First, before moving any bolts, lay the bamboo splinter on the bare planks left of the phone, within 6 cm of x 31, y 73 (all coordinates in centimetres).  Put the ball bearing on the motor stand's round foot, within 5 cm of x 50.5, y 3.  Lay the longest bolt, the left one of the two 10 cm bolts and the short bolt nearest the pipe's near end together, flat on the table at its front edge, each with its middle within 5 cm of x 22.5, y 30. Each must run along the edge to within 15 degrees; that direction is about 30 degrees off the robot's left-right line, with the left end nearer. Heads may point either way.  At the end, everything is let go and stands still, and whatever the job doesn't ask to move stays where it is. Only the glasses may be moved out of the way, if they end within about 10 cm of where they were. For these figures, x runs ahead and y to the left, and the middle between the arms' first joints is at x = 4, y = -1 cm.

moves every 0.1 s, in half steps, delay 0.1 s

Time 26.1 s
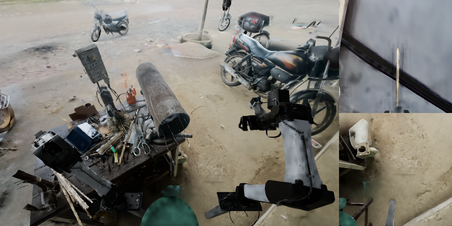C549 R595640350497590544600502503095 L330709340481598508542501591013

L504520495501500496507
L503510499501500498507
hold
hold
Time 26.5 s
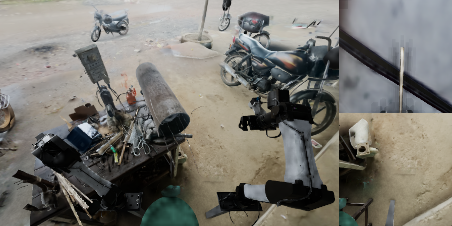C549 R595640350497590544600502503095 L330712340482598509541500591019

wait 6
L500496500
L499494502
L499476502
L497460503
L504430501
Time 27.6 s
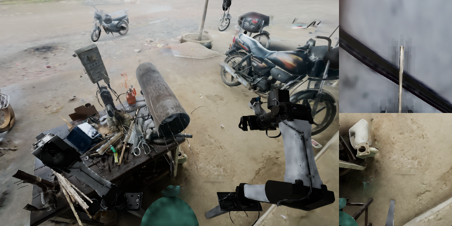C549 R595640350497590544600502503095 L331712339484598508541500591019

L507404503500502500500
L550406493499504497500
L585404485498506495500
L625416474497508492500
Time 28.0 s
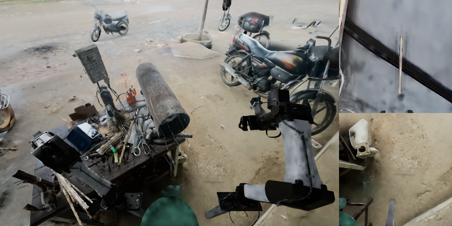C549 R595640350497590544600502503095 L334704338486599506542500591019

L651434474496510488500
L662454471493510485500
L661462471493508485500
L649468473494506487500
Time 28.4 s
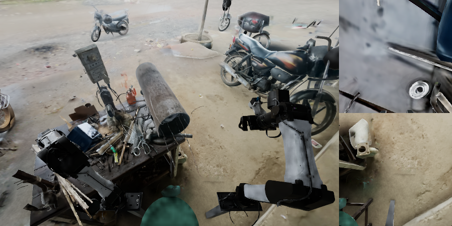C549 R595640350497590544600502503095 L359698333495600502548501588019

L638472473494504487500
L602488479497500490500
L570506484498498493500
L536514490
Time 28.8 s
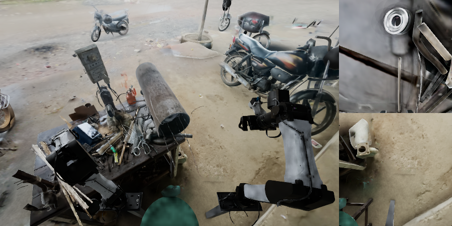C549 R595640350497590544600502503095 L377698329501600499552500585019

L515510499
L501496509504496506500
L498490510506498507500
L502488507505498504500
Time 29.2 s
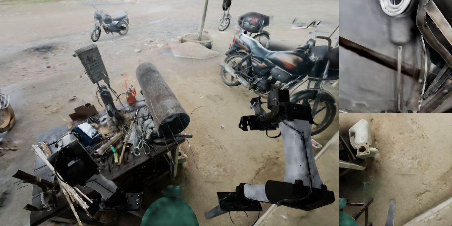C549 R595640350497590544600502503095 L379700329502600499551500586019

L503488503
L503486503
L503486503
L503486503
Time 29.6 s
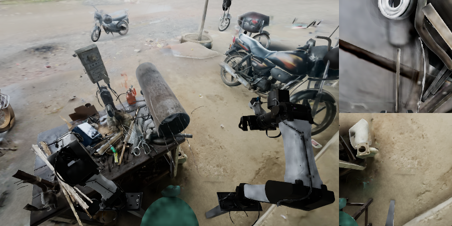C549 R595640350497590544600502503095 L379701329502600499551500586019

L503488503
L504492501
hold
hold
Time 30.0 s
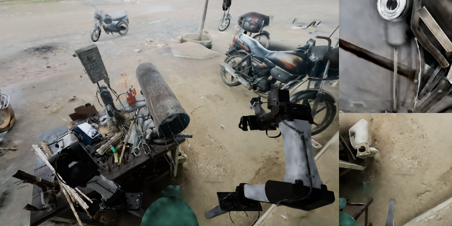C549 R595640350497590544600502503095 L379699329500600501550499587019

hold
hold
hold
hold
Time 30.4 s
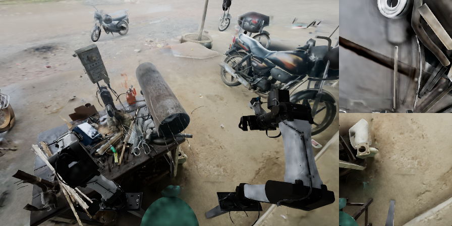C549 R595640350497590544600502503095 L379699329501600500550499587019

hold
L496512500
L493526502499504502500
L493542502
L493554502
L493552502
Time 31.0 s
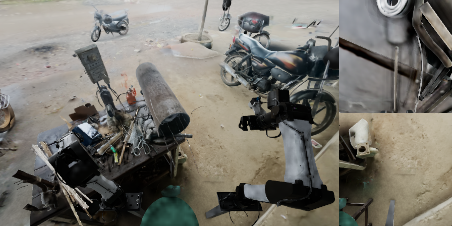C549 R595640350497590544600502503095 L380702329501600500550499587019

L492550503
L492544505
L492540503
L493538502
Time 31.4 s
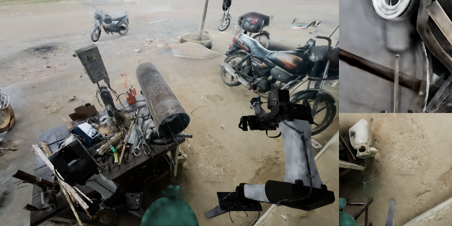C549 R595640350497590544600502503095 L379707329501600500550499587019

L496534500
L496534500
L496536499
L498536499
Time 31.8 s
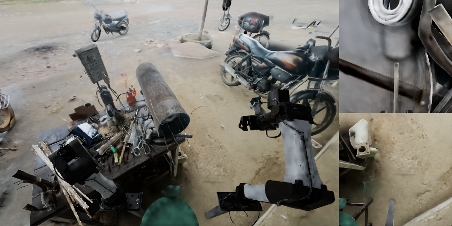C549 R595640350497590544600502503095 L379709329500600501550499587019

L499530497
L499524497
L498520499
L499520497
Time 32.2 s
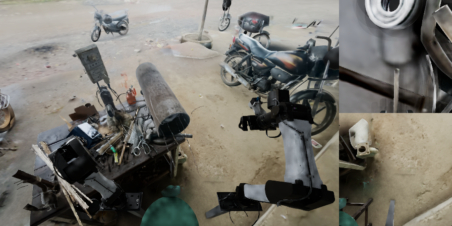C549 R595640350497590544600502503095 L379711329500600501550499586019

L500520496
L500520496
L501516496
L499508497
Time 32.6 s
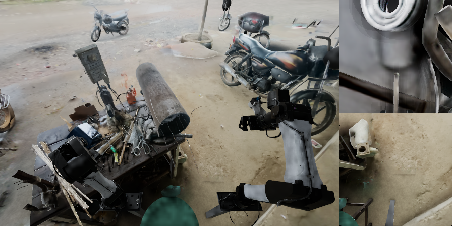C549 R595640350497590544600502503095 L379713329501600500551499586019

hold
hold
hold
hold
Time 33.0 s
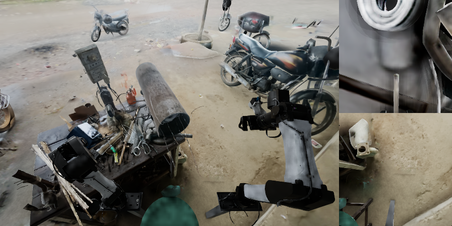C549 R595640350497590544600502503095 L379713329501600500552499586019

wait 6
L500504500500500500495
L500504500500500500495
L500504500500500500493
L500504500500500500494
L500502500501500498495
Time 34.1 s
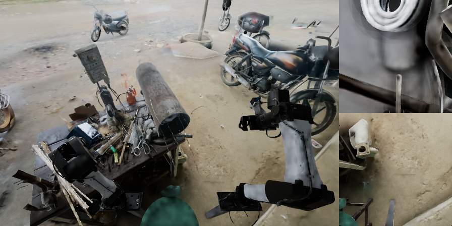C549 R595640350497590544600502503095 L379713329500600499552501586010

L502502501501500498495
L502502501501500498495
L504502501
L504502501
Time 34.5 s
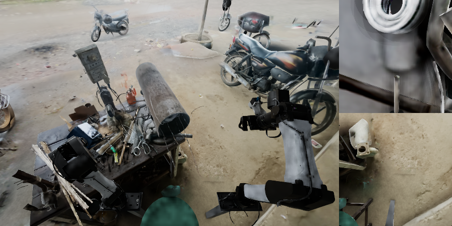C549 R595640350497590544600502503095 L378713329500600499552501585003

L504502501
L504502501
L504502501501500498506
L504502501
L504502501
hold
L501490503
L499480504
L496452505
L491426507
L502404505499492502500
L517392500499486504500
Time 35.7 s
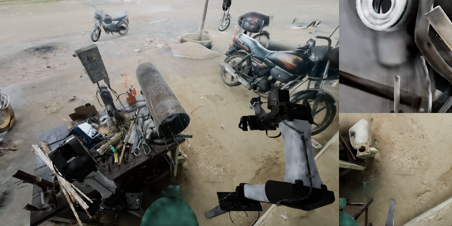C549 R595640350497590544600502503095 L378708331503600501552498585003

L564406490498462506500
L602424489498442506500
L636448485496420505500
L649468479495406502500
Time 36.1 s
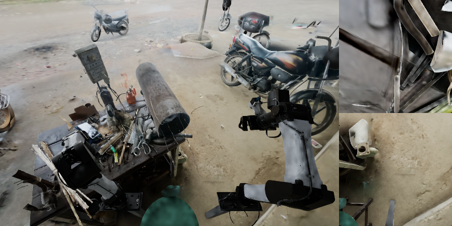C549 R595640350497590544600502503095 L392698332502600502537497593003

L647476478495394502500
L644478481496388505500
L630480483498388506500
L622486484497390507500
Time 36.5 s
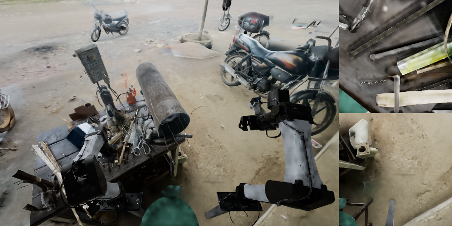C549 R595640350497590544600502503095 L419698331504600501499499600003

L581500484497406507500
L548514486497424507500
L510516491501444509500
L496512499503464508500
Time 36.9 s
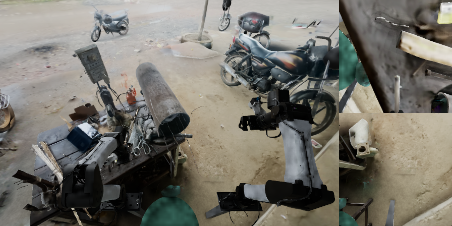C549 R595640350497590544600502503095 L432701329504600498465503594003

L490502503505480508500
L488494504503488508500
L489490502503492508500
L487488500502494507500
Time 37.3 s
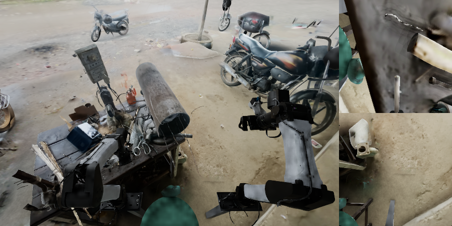C549 R595640350497590544600502503095 L433703329504600499459502591003

L488488498502496507500
L488488498501496509500
L490488498502496507500
L490488498502496507500
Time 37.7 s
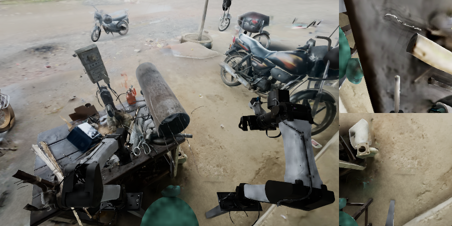C549 R595640350497590544600502503095 L432702329503600499457502590003

L492488499
L494492500
L497494501
L500496504
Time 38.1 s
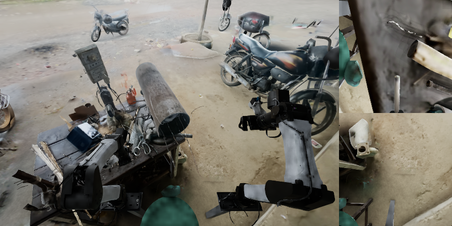C549 R595640350497590544600502503095 L431702329501600500456501590003

L500496504
L500498504
hold
hold
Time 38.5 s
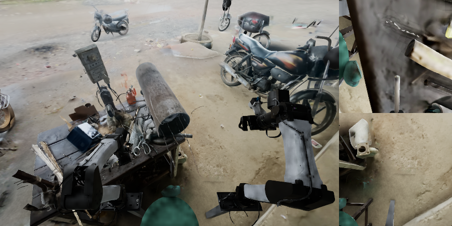C549 R595640350497590544600502503095 L431701329500600500456500590003

hold
L502510501
L502520501
L502540501
L501558498
L502564494
L501558498
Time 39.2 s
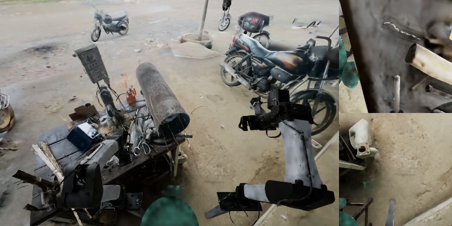C549 R595640350497590544600502503095 L431706329500600500456501590003

L500544504
L500536504
L502526501500502500514
L501522496498502499506
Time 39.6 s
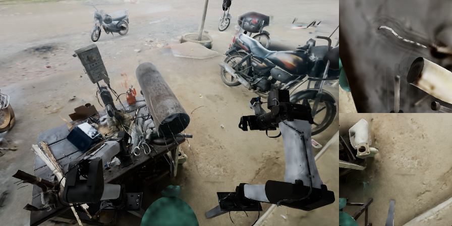C549 R595640350497590544600502503095 L431710330500600501456499590007

L500518494498502499513
L502518490496502500508
L500518487496502500508
L500516487
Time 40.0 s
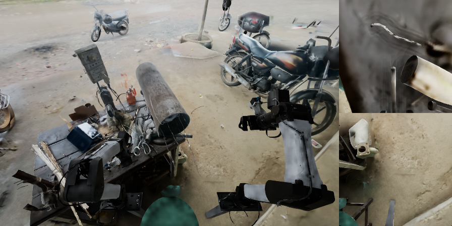C549 R595640350497590544600502503095 L431711330500600502456498590019

L500514489
L500508496
L500504500500500500507
L500500500500500500507
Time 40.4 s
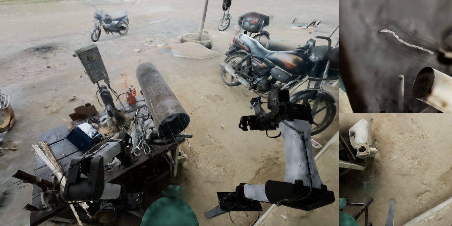C549 R595640350497590544600502503095 L431712329500600501456500590023

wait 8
L500498500
L500494500
L499476502
L499456504
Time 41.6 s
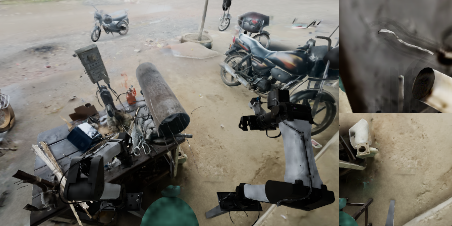C549 R595640350497590544600502503095 L431712329500600500456501590026

L495426509502506501500
L490406509504512500500
L473418503503536499500
L457440495498556499500
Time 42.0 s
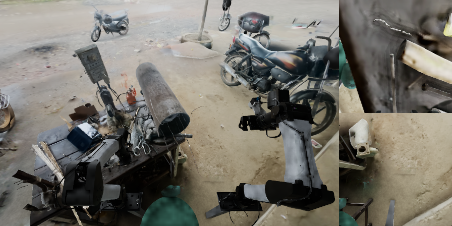C549 R595640350497590544600502503095 L430701332500600503462497592026

L441464491494578500489
L438474496496594500489
L436478506498606499494
L434482509500612500500
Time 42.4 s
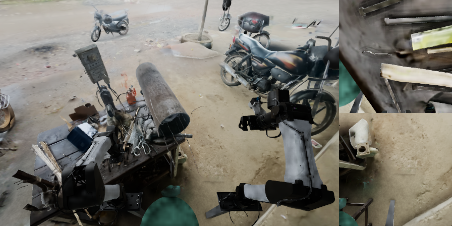C549 R595640350497590544600502503095 L420697330501600500497500600016

L434482511503614499500
L431482513503616499500
L430480514504616500500
L430480516504616500500
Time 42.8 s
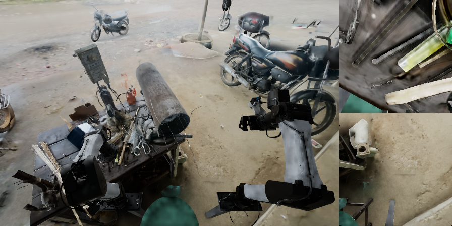C549 R595640350497590544600502503095 L410696330501600498546501589016

L432484517504612500500
L433488518504606500500
L449506515506584502500
L463520514506564502500
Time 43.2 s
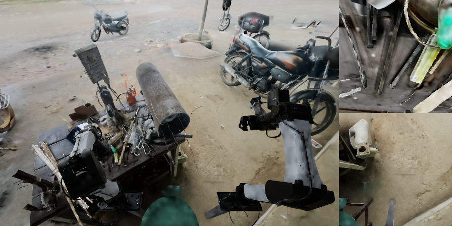C549 R595640350497590544600502503095 L400695331502600497582500557016

L477524515507540503500
L484526513507522503500
L488520510506510502500
L487510512507504503500
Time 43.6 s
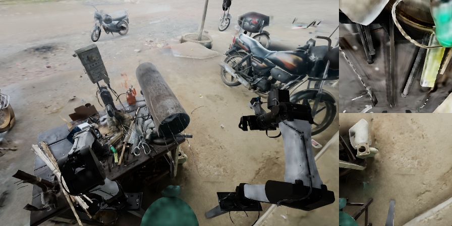C549 R595640350497590544600502503095 L399698331502600497591500542016

L487504512507502503500
L489504511506500502500
L490504509
L490504509
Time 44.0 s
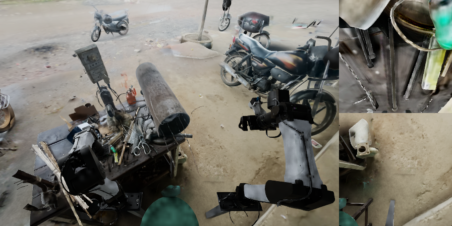C549 R595640350497590544600502503095 L398699332501600498591500541016

L491502507
L496502505
hold
hold
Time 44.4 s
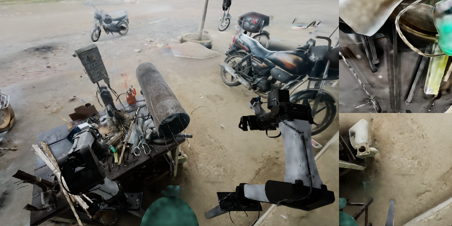C549 R595640350497590544600502503095 L397699333500600500591500542016

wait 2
L501512498501498498500
L500524496501496498500
L500540496
L498544499
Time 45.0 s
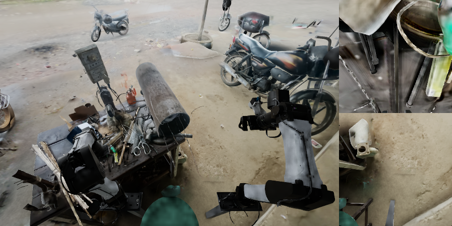C549 R595640350497590544600502503095 L397702331501600498591500542016

L498536506504496501500
L494528511506496502500
L493524512506496502500
L494522511
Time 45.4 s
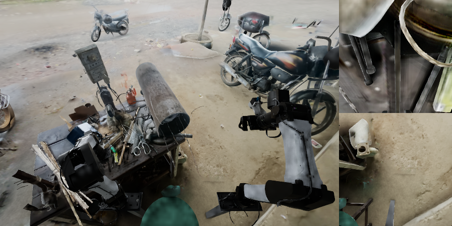C549 R595640350497590544600502503095 L397708331501600498590500543016

L497520507
L498516506
L498514506
L498516506
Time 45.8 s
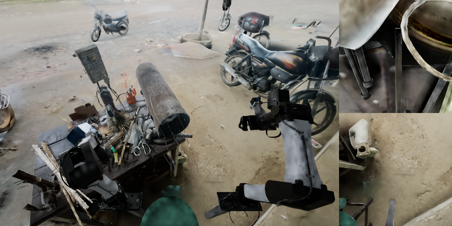C549 R595640350497590544600502503095 L397711331501600499590500543016

L498516506
L499512504
L499506504
L499504504
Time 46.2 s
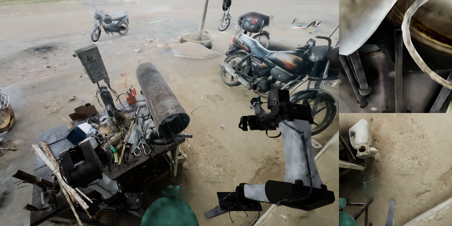C549 R595640350497590544600502503095 L397713331501600498590500543016

L499504504
L499504504
L499504504
L499504504
L499504504
L499504504
L499504504
L499504504
L499504504
L498504506
L498504506502496501495
L499504504502498501495
L500504504502496501494
L502504505503498499495
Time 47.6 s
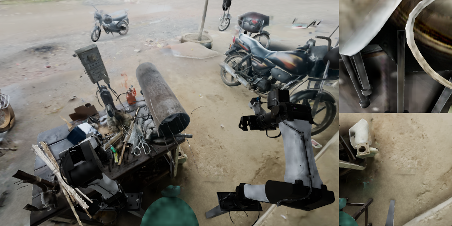C549 R595640350497590544600502503095 L397713331500600498590501543010

L502504505503498499495
L505502504503500499495
L505504504
L505504504
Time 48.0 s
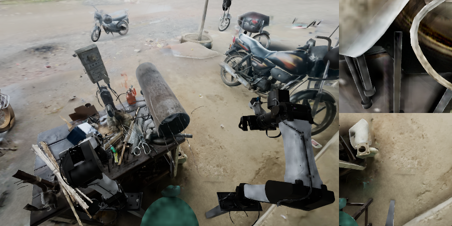C549 R595640350497590544600502503095 L397713331500600499590501544004

L505504504
L505502504501500498506
L505504504
L505504504
L505502504
L506500502
L508492495
L511482487
L515456482
L517430477
L518406481501508498500
L518394487500516500500
